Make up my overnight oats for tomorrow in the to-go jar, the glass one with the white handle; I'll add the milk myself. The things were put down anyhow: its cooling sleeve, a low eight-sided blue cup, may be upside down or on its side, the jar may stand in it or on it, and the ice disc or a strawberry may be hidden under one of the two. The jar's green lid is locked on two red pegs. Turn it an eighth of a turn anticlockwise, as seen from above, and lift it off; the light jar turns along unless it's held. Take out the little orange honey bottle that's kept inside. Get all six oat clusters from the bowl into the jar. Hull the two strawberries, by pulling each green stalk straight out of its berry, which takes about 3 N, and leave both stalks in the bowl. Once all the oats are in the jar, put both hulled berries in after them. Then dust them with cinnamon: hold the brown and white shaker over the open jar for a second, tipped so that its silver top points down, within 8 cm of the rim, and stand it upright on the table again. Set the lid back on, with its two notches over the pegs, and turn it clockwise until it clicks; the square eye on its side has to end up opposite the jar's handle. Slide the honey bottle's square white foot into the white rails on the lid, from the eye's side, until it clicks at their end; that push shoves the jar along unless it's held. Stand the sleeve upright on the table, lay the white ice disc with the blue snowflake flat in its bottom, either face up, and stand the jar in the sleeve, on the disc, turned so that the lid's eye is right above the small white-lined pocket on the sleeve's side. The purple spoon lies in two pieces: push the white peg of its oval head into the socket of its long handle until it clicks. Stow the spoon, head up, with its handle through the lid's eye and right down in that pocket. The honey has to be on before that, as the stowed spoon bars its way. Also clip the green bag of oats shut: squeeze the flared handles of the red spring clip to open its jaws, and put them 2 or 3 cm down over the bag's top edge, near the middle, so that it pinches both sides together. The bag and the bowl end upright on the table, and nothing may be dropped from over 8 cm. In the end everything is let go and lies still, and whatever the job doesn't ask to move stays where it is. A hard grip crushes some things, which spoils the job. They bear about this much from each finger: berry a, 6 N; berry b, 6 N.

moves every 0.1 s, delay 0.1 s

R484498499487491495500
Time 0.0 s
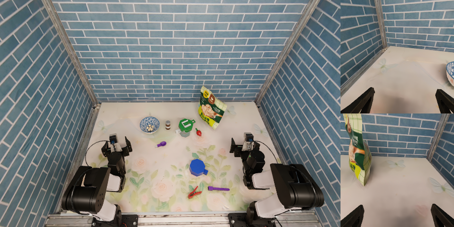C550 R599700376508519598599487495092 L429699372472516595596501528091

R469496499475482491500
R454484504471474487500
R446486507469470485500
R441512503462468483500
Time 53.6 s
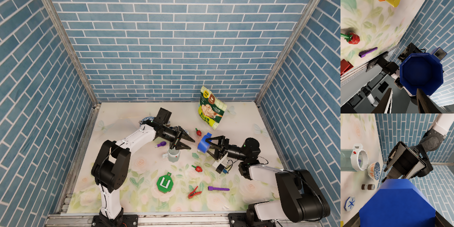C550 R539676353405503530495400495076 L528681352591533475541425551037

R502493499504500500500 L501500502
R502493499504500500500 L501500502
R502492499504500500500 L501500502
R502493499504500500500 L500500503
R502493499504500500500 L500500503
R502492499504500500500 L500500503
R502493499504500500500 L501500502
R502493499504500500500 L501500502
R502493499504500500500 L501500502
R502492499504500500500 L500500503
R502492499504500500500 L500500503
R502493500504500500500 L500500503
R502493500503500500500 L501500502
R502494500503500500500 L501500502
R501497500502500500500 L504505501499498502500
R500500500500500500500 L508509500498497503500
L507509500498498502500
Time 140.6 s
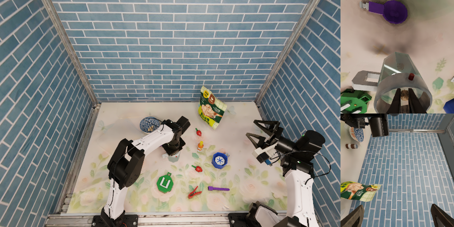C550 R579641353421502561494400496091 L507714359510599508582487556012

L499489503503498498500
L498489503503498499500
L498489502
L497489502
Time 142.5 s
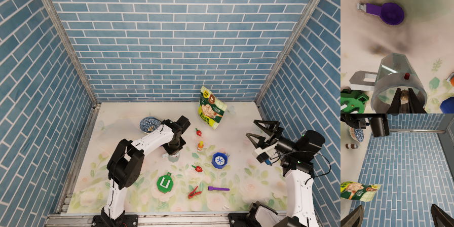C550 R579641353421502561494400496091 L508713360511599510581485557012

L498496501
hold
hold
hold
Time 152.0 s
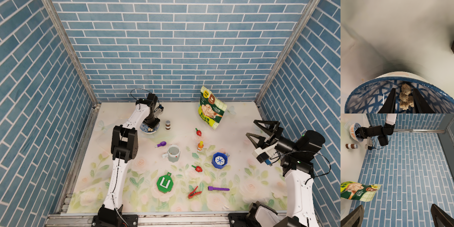C550 R579641353421502561494400496091 L471724407503599516582507443026

L506510501
L507512501
L507511500
L506509500
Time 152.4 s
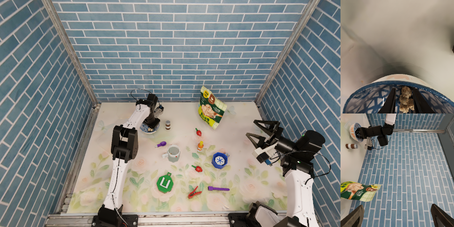C550 R579641353421502561494400496091 L471725408503599517582507443026

L506509500
L506509500
L504504500
L503500499
L503500499
L503500499
L503500499
L503500499
L503500499
L503500499
L503500499
L503500499
L503500499
L503500499
L503500499
L502500499
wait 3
L501500500500500500495
L501500500500500500495
L501500500500500500495
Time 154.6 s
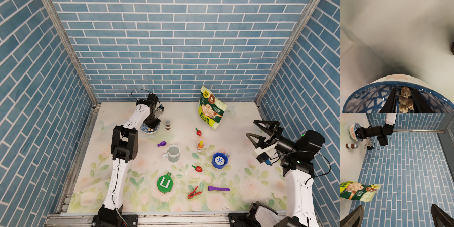C550 R579641353421502561494400496091 L472725407503599516581507442023

L500500501500499500495
L499500501500499500495
L499500501500499500495
L499500502500499500495
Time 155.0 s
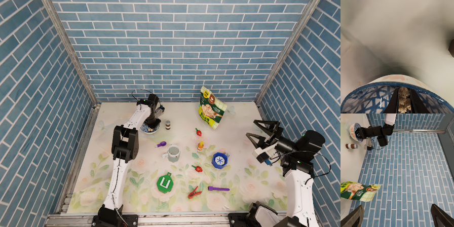C550 R579641353421502561494400496091 L472725407503599516581507442017

L499499502501499500495
L499500502501499499495
L499500502501499499495
L499500502501499500495
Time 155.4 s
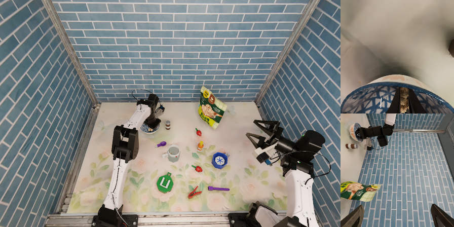C550 R579641353421502561494400496091 L472725407503599516581507442012

L499500502501499500495
L499500502501499499508
L499500502
L499500502
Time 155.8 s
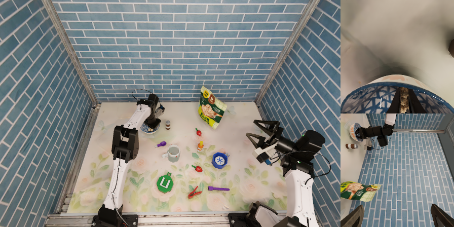C550 R579641353421502561494400496091 L472725407503599516581507442012

hold
L499500502
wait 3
L497471492499500500500
L495443482497500501500
L501432480499500500500
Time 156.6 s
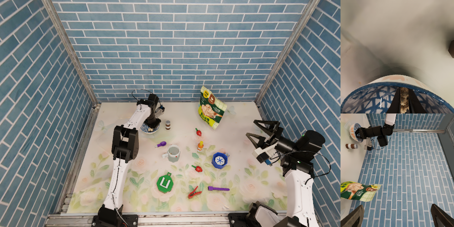C550 R579641353421502561494400496091 L472724406503599515581506442012

L507428483503500499500
L523433466501500498500
L539434450499501498500
L551442440499502497500
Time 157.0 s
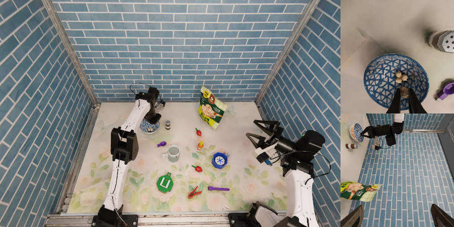C550 R579641353421502561494400496091 L475708402504599516581506441012

L555450436499501496500
L547467431498499497500
L539480430497498497500
L533496428497497498500
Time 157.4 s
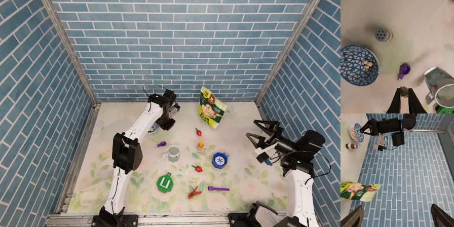C550 R579641353421502561494400496091 L494696382507599513577503436012

L532502430499497497500
L522498456502496496500
L512491482503495496500
L504486503505494496500
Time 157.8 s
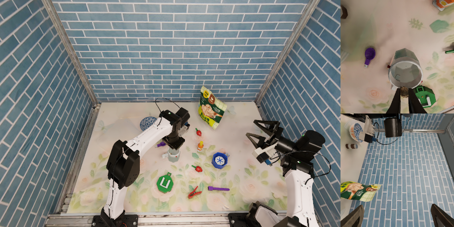C550 R579641353421502561494400496091 L504700359506600506575499434012

L497486508504495498500
L497504506504496498500
L497522505504497498500
L496532503503497499500
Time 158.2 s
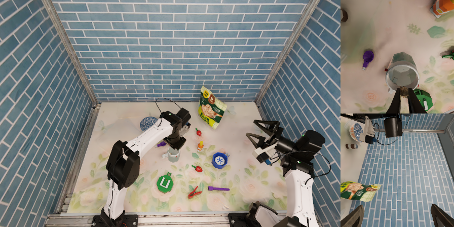C550 R579641353421502561494400496091 L505702359508599507576499436012

L498529505503498499500
L502510510505498497500
L503499511506498497500
L501494509504498498500
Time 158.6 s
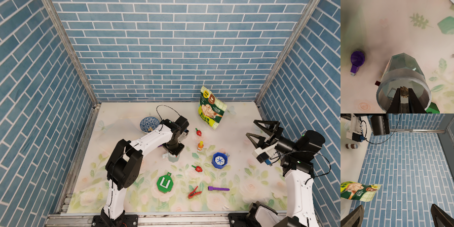C550 R579641353421502561494400496091 L504713358508599507577499436012

L499494506503498499500
L497494504
L496494503
L496494502
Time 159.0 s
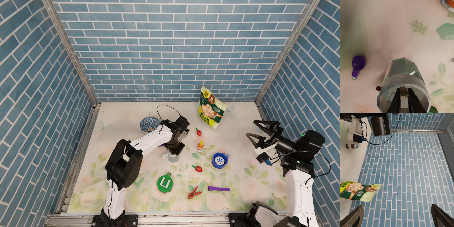C550 R579641353421502561494400496091 L505713359509599509577499436012

L496494502
L496493502
L496493502
L496493502
L496493502
L496493502
L496493502
L496493502
L497494501
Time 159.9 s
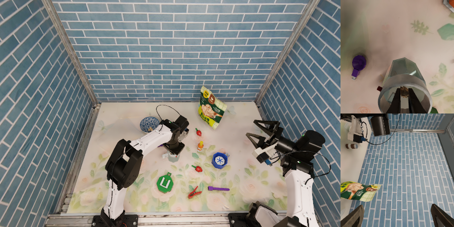C550 R579641353421502561494400496091 L505713360509599509577499437012

L498494500
L499494500
L499495500
L499495500
L499495500
L499495500
L499495500
L499495500
L499495500
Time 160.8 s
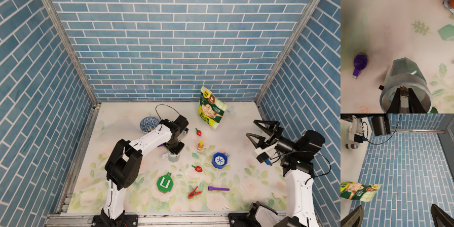C550 R579641353421502561494400496091 L505712360510599509578499437012

L500496501
L500498501
hold
hold
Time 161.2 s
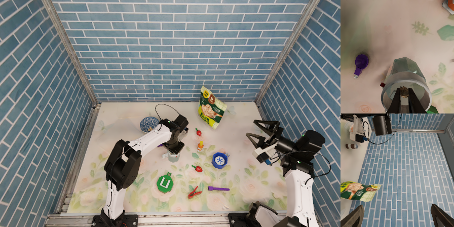C550 R579641353421502561494400496091 L504712360510599510578499437012

L500499501500500500514
L500500501500500500508
hold
hold
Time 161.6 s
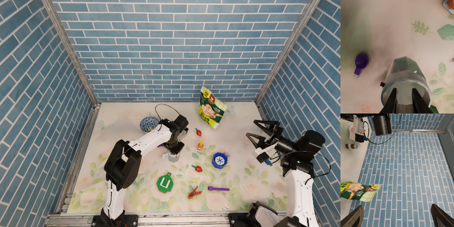C550 R579641353421502561494400496091 L504712360509599510578499437022

hold
hold
hold
L498468499499500501500
L496436498498500502500
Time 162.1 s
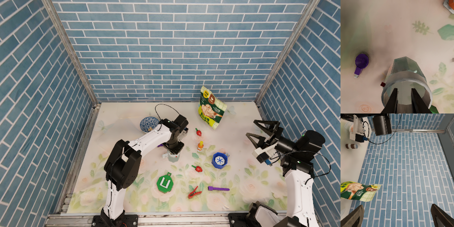C550 R579641353421502561494400496091 L504711360509599510578499437021

L491432511501511503500
L483451519503522505500
L469494524501534512500
L464521529500542516500
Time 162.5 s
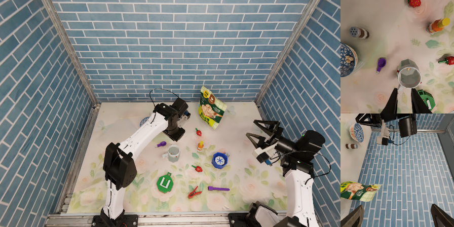C550 R579641353421502561494400496091 L504686367514597518572502431021

L466537535501548517500
L469540539503551515500
L471539542504553513500
L474539545506554512500
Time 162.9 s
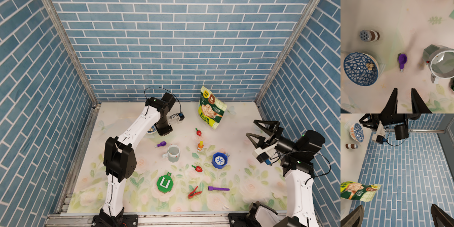C550 R579641353421502561494400496091 L489693378506599515540511409021

L473540545506554512500
L472540544505555512500
L471541544505554512500
L471543545505554512500
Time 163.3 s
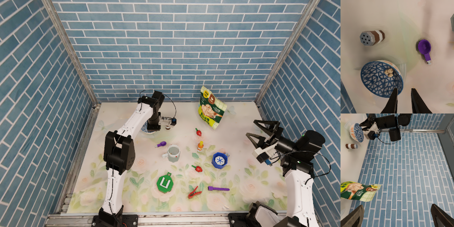C550 R579641353421502561494400496091 L477702391503599516493517402021

L482535531503541509500
L494525518502528505500
L504515508501517502500
L509510504500511501500
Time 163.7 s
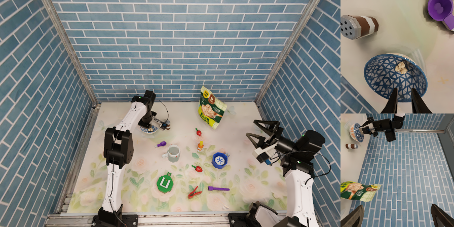C550 R579641353421502561494400496091 L469710400501598519460518410021

L509511501499507500500
L509511501499505500500
L508512500498504500500
L508512500498504500500
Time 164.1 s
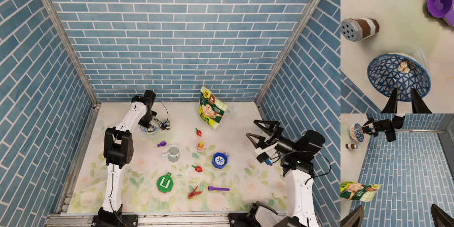C550 R579641353421502561494400496091 L469709401501598520456519412021

L508512500498504500500
L508512500498503500500
L508513500498503500500
L508512500498503500500
L508512499498503500500
L508512499498503500500
L508513499498503499500
L508513499498503500500
L508513499498503500500
L508513499497503500500
L508513499497503499500
L508513499498503499500
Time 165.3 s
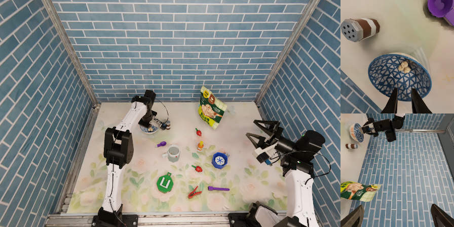C550 R579641353421502561494400496091 L469709401501598521455519413021

L508514499497503499500
L508515498497503500500
L508515497497503500500
L508514498497503500500
L507514498497503500500
L509518496497496498506
L510521494496490496506
L510521493496490497500
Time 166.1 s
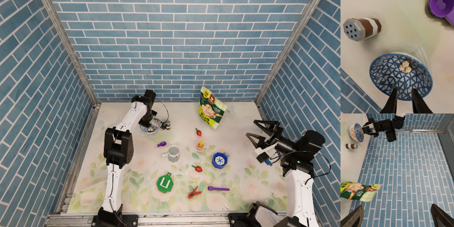C550 R579641353421502561494400496091 L469709401501598521457520412024

L509517494496494497500
L509512497498497498500
L508511497
L508520499
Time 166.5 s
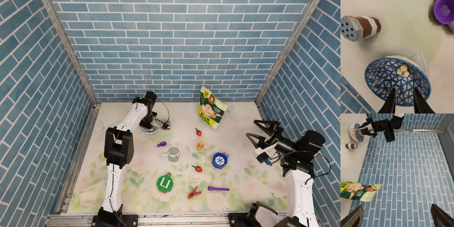C550 R579641353421502561494400496091 L470711401501598520464519409026

L508526500
L508531500497501499500
L507528500497501499500
L507530500497501499500
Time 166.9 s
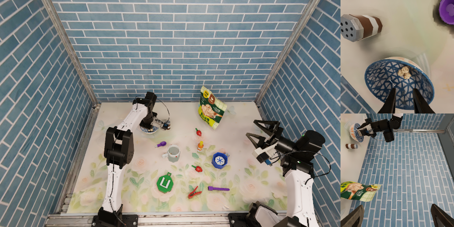C550 R579641353421502561494400496091 L470713401502598521465521409026

L507532499496501499500
L506534498495501500500
L506534498495501500500
L506534497495501500500
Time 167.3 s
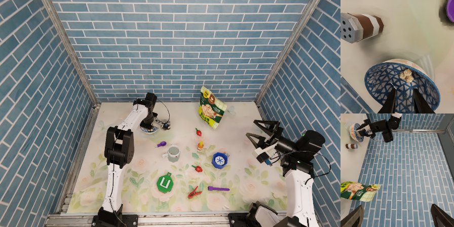C550 R579641353421502561494400496091 L470715403502597522465522409026

L505533497495501500500
L505532497495501500500
L505529496495501500500
L505527495495501500500
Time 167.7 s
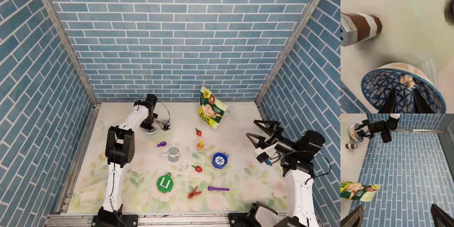C550 R579641353421502561494400496091 L470718403502597522465521409026

L505525495495501500500
L504525494495501500500
L504525494495501500500
L504525494495501500500
L504524494495501500500
L504524494495501500500
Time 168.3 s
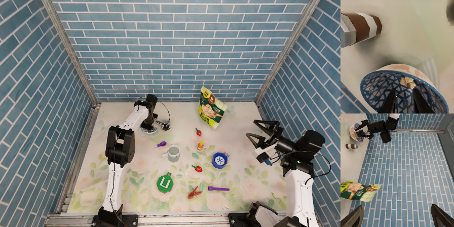C550 R579641353421502561494400496091 L470718404502597522465522409026

L504522494495501500500
L505517495496501499500
L505514496497501499500
L505514496497501499500
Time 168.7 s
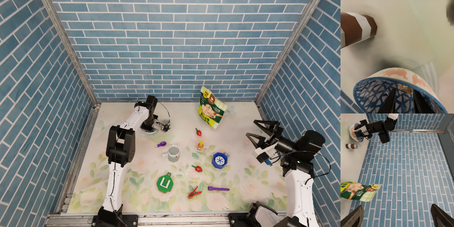C550 R579641353421502561494400496091 L470721403501598521465520409026

L505514495497501499500
L505514495497501499500
L504514495497501499500
L505512496497501499500
L505512496497501499500
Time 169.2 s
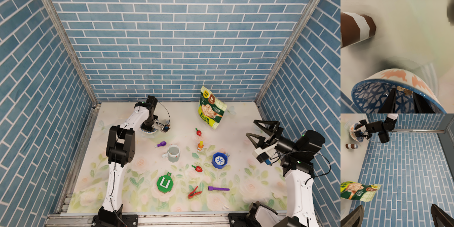C550 R579641353421502561494400496091 L470721403501598521465520409026

L505512496497501499500
L505511496497501499500
L505511496497501499500
L505511496497501499500
L505511496497501499500
L505511496497501499500
L505511496497501499500
L504509496
L504506496
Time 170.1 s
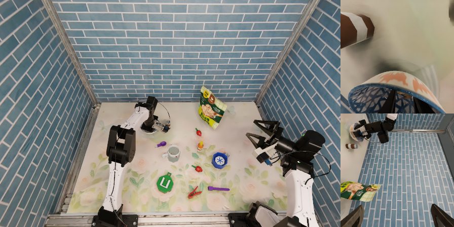C550 R579641353421502561494400496091 L470723403502598520465520409026

L504504496
L505506495
L506508494
L506508494
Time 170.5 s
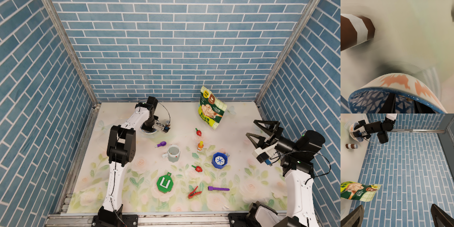C550 R579641353421502561494400496091 L471723403502598521464520409026

L504506494
L503505495
L503505494
L503505494
L501503495
L499500496
L500500496
L500500497
L500500497
L500500497
L500500497
L500500497
L500500497
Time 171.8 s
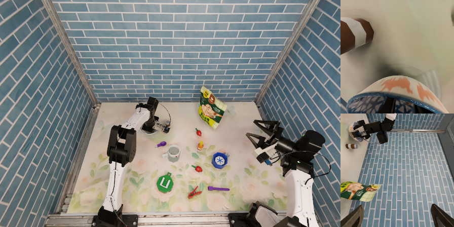C550 R579641353421502561494400496091 L472724403502598520464520409026

hold
hold
hold
L499500499499500500495
